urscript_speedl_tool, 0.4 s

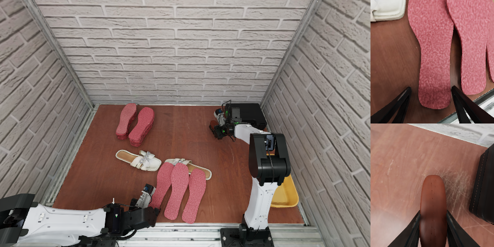R 196 751 562, -23 79 57, 93 0 37, 43. L -143 784 164, 29 83 48, 92 -11 -38, 74. Camera 802, 1 78 63, 100 -1 0

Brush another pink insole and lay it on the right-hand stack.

speedl(in_tool([0.000, 0.000, 0.000, 0.00, 0.00, 0.00]), a=5) # right
rq_move(177) # right
speedl(in_tool([-0.002, -0.001, -0.001, 0.00, 0.00, 0.01]), a=5) # left
rq_move(51) # left
